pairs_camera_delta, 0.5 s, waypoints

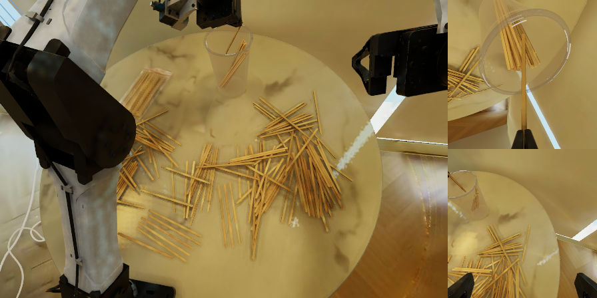R 226 -124 349, -10 -35 93, 98 -18 4, 94. L 23 -242 494, 45 11 89, 0 -99 12, 4. Camera 551, -8 -46 -88

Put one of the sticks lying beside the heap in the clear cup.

R: position x=+0 y=+0 z=+0 rotation rx=+0.1 ry=+0.0 rz=-0.1 grip=+1 | L: position x=-3 y=+7 z=+72 rotation rx=-8.9 ry=+0.4 rz=-3.3 grip=-3
